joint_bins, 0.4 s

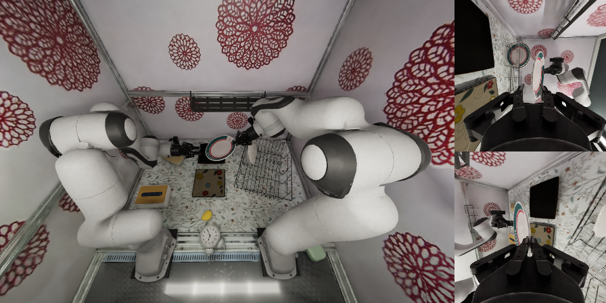R joints 27 -7 -20 -139 56 124 -74, 459 -109 265, 1 73 -68, -1 -68 -73, 5. L joints 6 21 3 -134 -81 88 20, 459 125 204, 0 -100 -5, 0 -5 100, 35. Camera -127 -51 896, 64 -1 -77, -1 -100 0

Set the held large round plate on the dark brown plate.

129 128 127 128 128 128 128 1 126 127 127 127 125 130 128 104
